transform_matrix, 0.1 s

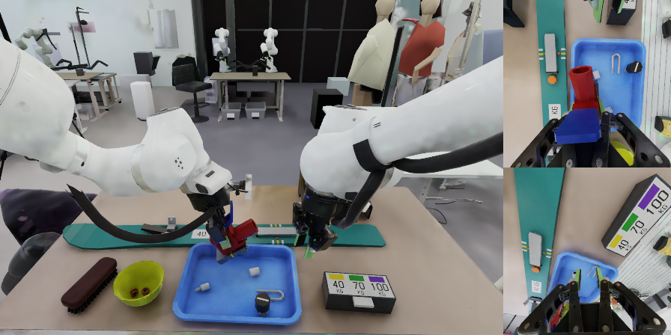R 400 -121 106, -6 18 -98, -91 -42 -2, 32. L 438 72 102, 0 -32 -95, -99 -11 4, 45. Camera -99 1 590, 88 1 -47, 1 -100 0
right matrix: 0.411 -0.909 -0.061 0.400 -0.892 -0.415 0.178 -0.121 -0.187 -0.019 -0.982 0.106; gripper: 0.032
left matrix: 0.117 -0.993 0.001 0.438 -0.942 -0.111 -0.318 0.072 0.316 0.037 -0.948 0.102; gripper: 0.045

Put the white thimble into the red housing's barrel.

right matrix: 0.387 -0.919 -0.069 0.404 -0.894 -0.393 0.214 -0.099 -0.224 -0.021 -0.974 0.099
left matrix: 0.086 -0.996 0.003 0.459 -0.894 -0.078 -0.441 0.075 0.440 0.035 -0.897 0.105; gripper: 0.005
